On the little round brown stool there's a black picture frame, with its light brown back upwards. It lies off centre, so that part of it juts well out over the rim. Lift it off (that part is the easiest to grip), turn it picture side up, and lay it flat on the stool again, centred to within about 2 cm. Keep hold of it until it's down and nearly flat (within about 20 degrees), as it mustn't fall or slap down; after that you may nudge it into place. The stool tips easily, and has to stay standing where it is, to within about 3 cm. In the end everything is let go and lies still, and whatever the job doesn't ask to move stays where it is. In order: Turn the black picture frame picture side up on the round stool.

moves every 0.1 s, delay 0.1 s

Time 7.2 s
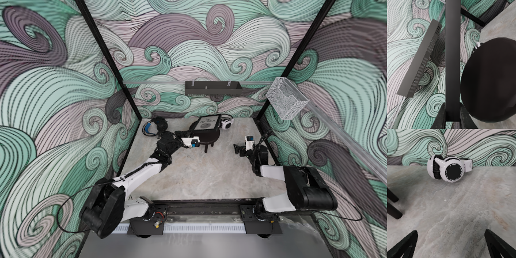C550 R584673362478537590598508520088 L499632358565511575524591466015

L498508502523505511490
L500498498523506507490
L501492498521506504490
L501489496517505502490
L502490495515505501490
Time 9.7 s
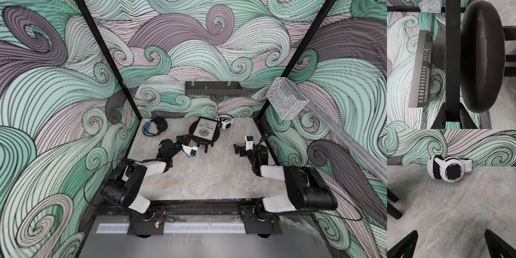C550 R584673362478537590598508520088 L498646361568503573498600498015

hold
L495506505499499500490
L490512509498499500490
L490516509
L494520507
L500516502
L502513499
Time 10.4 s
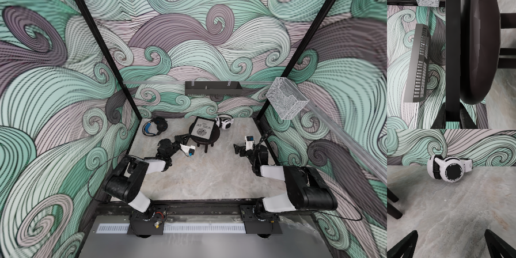C550 R584673362478537590598508520088 L494649364567504575499600496015

L501508498
L501508498
L501508499499501500531
L500509499498501501531
L500511499497501501524
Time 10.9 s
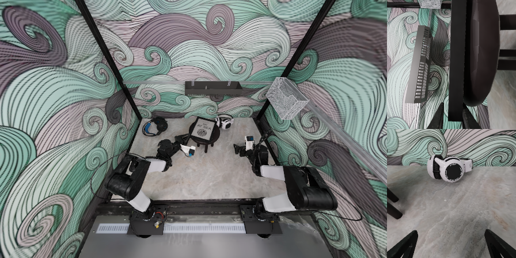C550 R584673362478537590598508520088 L495648363568500574501600500032

L500518500495500503500
L500518500494500503500
L500517500495500503500
L494515493496500502518
L488515486496500502518
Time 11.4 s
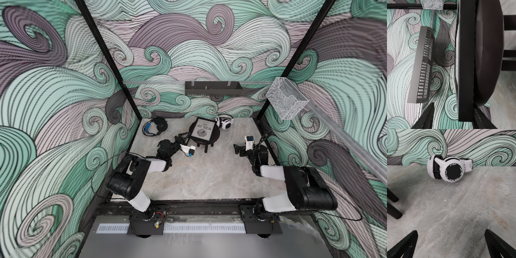C550 R584673362478537590598508520088 L495648363568500573501600500048

L481509479497500502527
L480496477500500500518
L482484478503501499510
L489486484
L491481486500501500510
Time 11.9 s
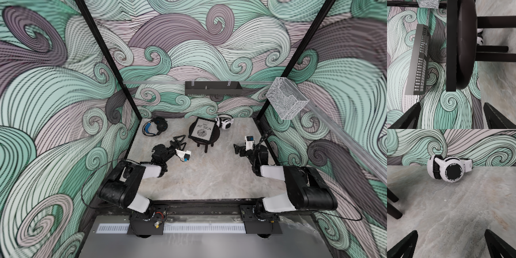C550 R584673362478537590598508520088 L487651356567502574500600497079

L492474486499501501510
L493478489498501501505
L496491493497501501500
L500508499494501502500
L501511501494500502500
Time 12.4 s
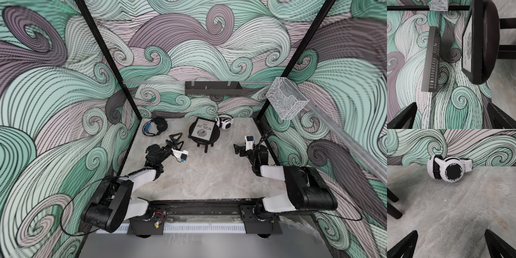C550 R584673362478537590598508520088 L485641352568498574501600501088

L501507501496500501500
L500505501497500501500
L500503501
hold
hold
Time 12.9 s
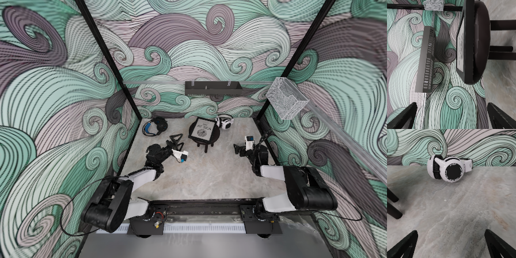C550 R584673362478537590598508520088 L485644352568502573500600497088

L500497501
L500496501
L500496501
L500496501
L500496501
L500496501
L500497500
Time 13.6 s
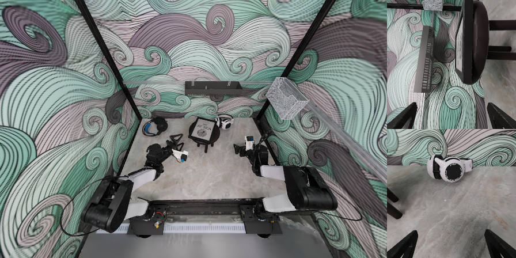C550 R584673362478537590598508520088 L485644352568503573500600496088

L501498500
hold
hold
hold
hold
